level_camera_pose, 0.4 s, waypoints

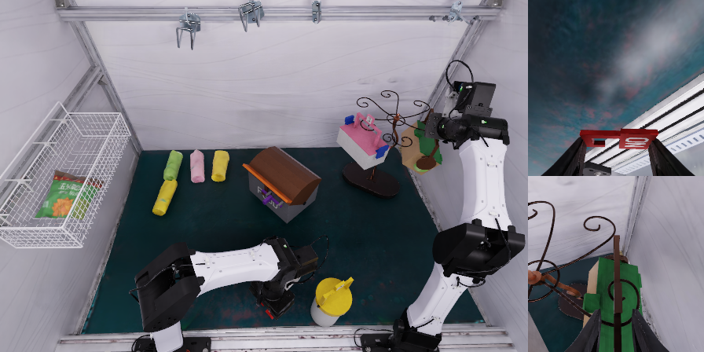R 501 520 635, 24 60 76, 96 -3 -28, 30. L 14 815 234, -8 99 -13, 67 -4 -74, 58. Camera 875, 0 76 65, 100 0 0
R625630409524560576596497472030 L503704309492599487567496426058

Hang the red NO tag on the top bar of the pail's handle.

R624622405525555580596497472030 L514686310514599499566490426048
